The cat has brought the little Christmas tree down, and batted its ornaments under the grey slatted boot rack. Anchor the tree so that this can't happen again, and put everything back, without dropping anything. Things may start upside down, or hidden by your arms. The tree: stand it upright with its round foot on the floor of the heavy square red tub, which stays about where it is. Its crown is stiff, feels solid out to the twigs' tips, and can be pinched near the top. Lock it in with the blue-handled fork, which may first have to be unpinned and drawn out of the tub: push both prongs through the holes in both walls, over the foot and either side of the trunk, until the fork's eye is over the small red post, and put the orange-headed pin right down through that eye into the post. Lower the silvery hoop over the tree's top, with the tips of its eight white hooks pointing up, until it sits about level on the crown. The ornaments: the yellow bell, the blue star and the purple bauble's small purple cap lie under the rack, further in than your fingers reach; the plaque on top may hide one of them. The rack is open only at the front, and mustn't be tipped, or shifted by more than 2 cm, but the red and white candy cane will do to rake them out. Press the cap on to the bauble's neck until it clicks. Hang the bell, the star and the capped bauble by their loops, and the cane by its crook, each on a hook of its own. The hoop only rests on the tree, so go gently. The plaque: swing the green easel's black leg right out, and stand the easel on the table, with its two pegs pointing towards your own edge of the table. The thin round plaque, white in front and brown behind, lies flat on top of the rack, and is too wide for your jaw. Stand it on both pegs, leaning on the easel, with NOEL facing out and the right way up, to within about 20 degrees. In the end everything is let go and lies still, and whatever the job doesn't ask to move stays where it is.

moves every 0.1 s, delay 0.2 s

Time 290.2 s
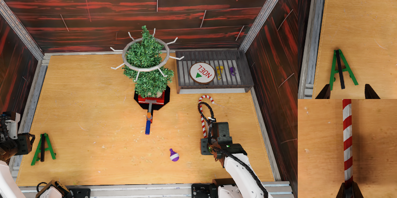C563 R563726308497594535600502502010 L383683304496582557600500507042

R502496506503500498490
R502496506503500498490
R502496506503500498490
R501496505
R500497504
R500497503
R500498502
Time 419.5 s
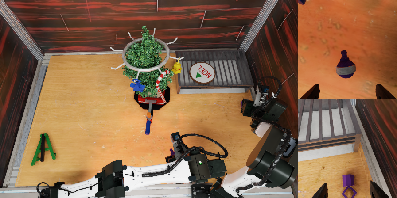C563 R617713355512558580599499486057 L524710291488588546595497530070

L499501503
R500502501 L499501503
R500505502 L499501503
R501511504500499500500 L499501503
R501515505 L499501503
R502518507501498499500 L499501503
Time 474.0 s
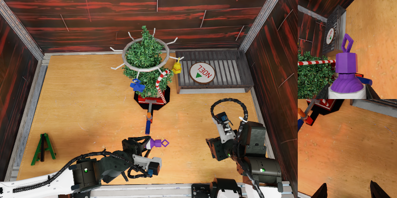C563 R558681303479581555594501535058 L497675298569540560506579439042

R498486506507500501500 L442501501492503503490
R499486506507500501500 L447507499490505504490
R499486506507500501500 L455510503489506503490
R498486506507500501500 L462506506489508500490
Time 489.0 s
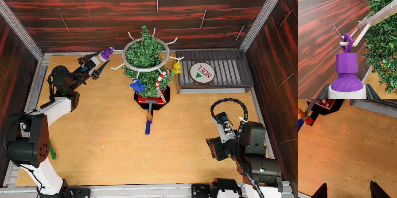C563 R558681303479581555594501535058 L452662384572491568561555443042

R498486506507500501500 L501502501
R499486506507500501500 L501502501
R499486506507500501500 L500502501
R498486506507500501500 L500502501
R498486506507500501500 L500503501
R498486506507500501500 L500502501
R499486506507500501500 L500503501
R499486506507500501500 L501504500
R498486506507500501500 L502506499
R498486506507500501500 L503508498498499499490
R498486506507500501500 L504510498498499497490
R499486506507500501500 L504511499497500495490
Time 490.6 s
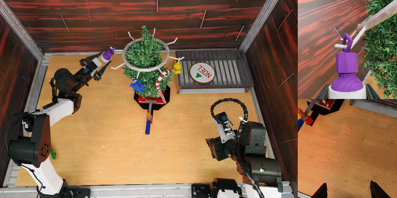C563 R558681303479581555594501535058 L454663383572487569563553444042

R499486506507500501500 L501511501496500494490
R499486506507500501500 L500511502496500495490
R498486506507500501500 L500511502496500497490
R498486506507500501500 L500511501496500498490
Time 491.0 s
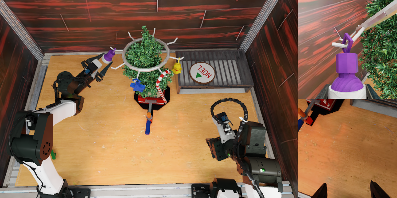C563 R558681303479581555594501535058 L455664382571484569566549443042

R498486506507500501500 L500511501496500498490
R499486506507500501500 L500512501496500498490
R499486506507500501500 L500511502496500499490
R498486506507500501500 L501511502497501499490
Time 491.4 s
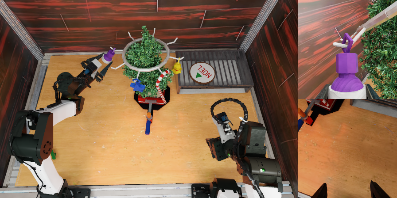C563 R558681303479581555594501535058 L455664382570483569567548443042

R498486506507500501500 L501511502497501499530
R498486506507500501500 L501512502496501499530
R499486506507500501500 L501511502496501499527
R499486506507500501500 L501512502496501499500
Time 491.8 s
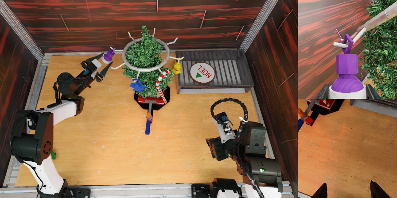C563 R558681303479581555594501535058 L455663382570483569567548443057

R498486506507500501500 L501513502496501500500
R498486506507500501500 L501513502496501500500
R498486506507500501500 L501513503495500500500
R499486506507500501500 L501513502495501500500
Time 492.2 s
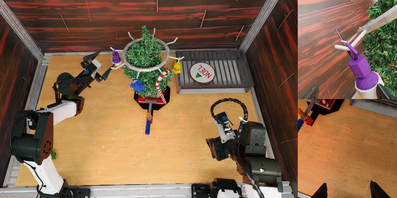C563 R558681303479581555594501535058 L455663382570482569567548444071

R499486506507500501500 L501513503495501500500
R498486506507500501500 L500513503495500500500
R498486506507500501500 L500514503495500500500
R498486506507500501500 L496515499495501500500
R499486506507500501500 L492516495495500500500
R499486506507500501500 L483518485495501500500
R498486506507500501500 L476516476496501500500
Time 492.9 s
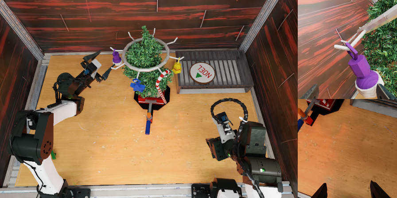C563 R558681303479581555594501535058 L455664381570483569567547443071

R498486506507500501500 L467509470496500499500
R498486506507500501500 L465500467497499499500
R499486506507500501500 L461497464489494499500
R499486506507500501500 L456500463480489500500
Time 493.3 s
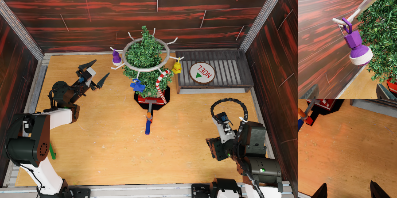C563 R558681303479581555594501535058 L447671375568488572569544443071

R498486506507500501500 L451505464470484500500
R498486506507500501500 L448514466464481500500
R498486506507500501500 L446530468457479499500
R499486506507500501500 L444546467452477498500
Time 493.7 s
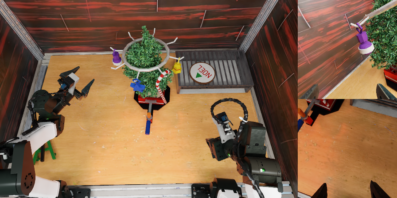C563 R558681303479581555594501535058 L433664363558496581576538447071

R499486506507500501500 L444552465449477498500
R498486506507500501500 L445545462451477498500
R498486506507500501500 L446537458453477498500
R498486506507500501500 L448535453454478497500
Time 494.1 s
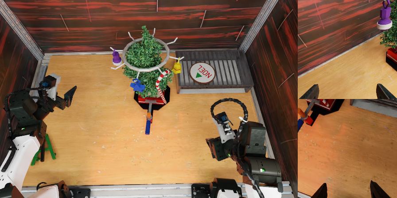C563 R558681303479581555594501535058 L414668354537526589588520458071

R499486506507500501500 L454540447453479497496
R499486506507500501500 L460544442453480496500
R498486506507500501500 L469554437452481496485
R498486506507500501500 L475559432452482495487
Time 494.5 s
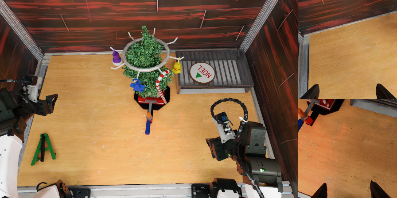C563 R558681303479581555594501535058 L394673342513561578598506479068

R498486506507500501500 L480560429453482495481
R499486506507500501500 L481556429455482495488
R499486506507500501500 L482549432458483496485
R498486506507500501500 L483545434460483496490
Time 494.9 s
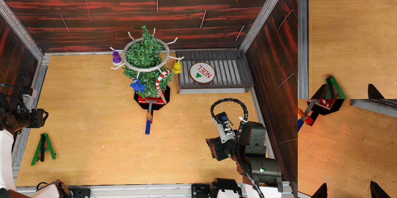C563 R558681303479581555594501535058 L387688326504586551600498495047

R498486506507500501500 L486539440464485496494
R498486506507500501500 L489536444467486496500
R499486506507500501500 L494531451471488495500
R499486506507500501500 L497527455474489495500
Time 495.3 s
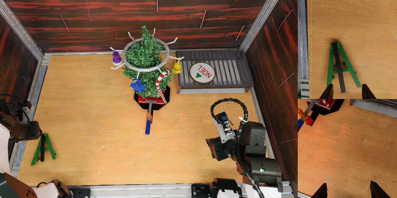C563 R558681303479581555594501535058 L379701311499598519599499512035

R498486506507500501500 L500520463479491495500
R498486506507500501500 L502516467482492495500
R498486506507500501500 L504512473486494495500
R499486506507500501500 L506509477488495495500
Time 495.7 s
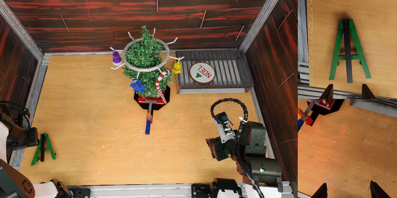C563 R558681303479581555594501535058 L376708302499600499598501521035

R499486506507500501500 L508507480490496495500
R498486506507500501500 L509506482491496495500
R498486506507500501500 L509505483492497494500
R498486506507500501500 L510505484492497494500
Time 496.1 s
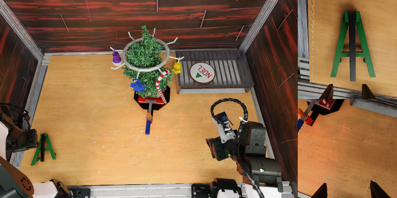C563 R558681303479581555594501535058 L375709300498600496597503523035

R499486506507500501500 L510505484492497494500
R499486506507500501500 L510505484492497494500
R498486506507500501500 L510504484492497494500
R498486506507500501500 L510504484492498494500
R498486506507500501500 L510504484492498494500
R499486506507500501500 L510504484493498494500
R499486506507500501500 L510505485493498494500
R498486506507500501500 L510504485493498494500
R498486506507500501500 L510504485493498494500
R498487506507500501500 L510504485493498494500
R499486506507500501500 L510504485493498494500
R499486506507500501500 L510504485493498494500
R498486506507500501500 L509504486493498494500
R498487506507500501500 L507503489495498496500
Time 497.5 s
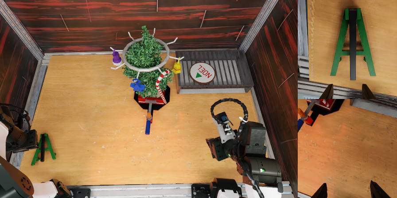C563 R558681303479581555594501535058 L375710299499600494597503524035

R498487506507500501500 L504501494497499497500
R499487506507500501500 L503500496
R499487506507500501500 L502500497
R498487506507500501500 L502500498
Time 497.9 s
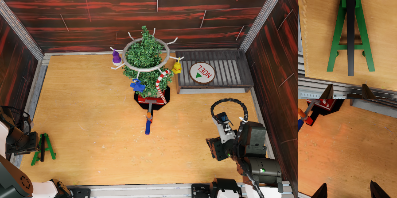C563 R558681303479581555594501535058 L376711296502599489597501525035

R498487506507500501500 L502500498
R498487506507500501500 L501500498
R499487506506500501500 L501500498
R499487506506500501500 L502503498
R498487506506500501500 L502505498
R498487506506500501500 L503512498
R498487506506500501500 L502517499
R499487506506500501500 L501521501501499499500
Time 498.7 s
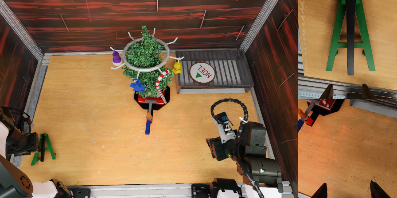C563 R558681303479580556594500535058 L377712295503599488597500525035

R499487506506500501500 L500522503
R499487506506500501500 L499521504
R498487506506500501500 L499520505503499500500
R498487506506500501500 L499517505503499500500
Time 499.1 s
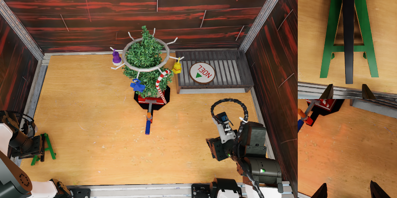C563 R558681303479580556594500535058 L378719294504599486597499525035

R498487506506500501500 L499516506503499500500
R499487506506500501500 L499513505503499500500
R499487506506500501500 L500511505503498500500
R499487506506500501500 L500508505503499500500
